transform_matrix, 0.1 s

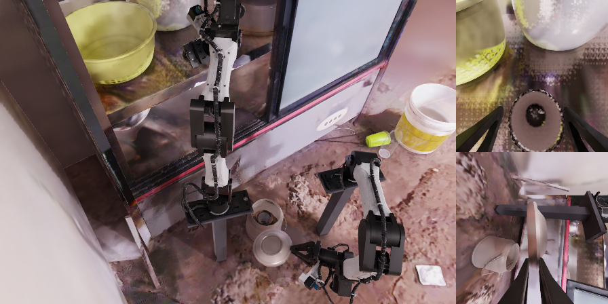R -135 -2 280, 55 80 -24, 14 20 97, 15. L 373 196 777, 72 37 -59, 44 -90 -2, 90. Camera -484 321 1423, 57 -15 -81, -25 -97 0
right matrix: -0.825 0.137 0.549 -0.135 0.566 0.199 0.800 -0.002 0.001 0.970 -0.242 0.280; gripper: 0.015
left matrix: 0.538 0.440 0.719 0.373 0.245 -0.898 0.366 0.196 0.806 -0.021 -0.591 0.777; gripper: 0.090

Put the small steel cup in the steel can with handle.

right matrix: -0.824 0.138 0.549 -0.135 0.566 0.200 0.800 -0.002 0.000 0.970 -0.242 0.280; gripper: 0.011
left matrix: 0.532 0.432 0.728 0.372 0.236 -0.901 0.363 0.195 0.813 -0.021 -0.582 0.781; gripper: 0.084
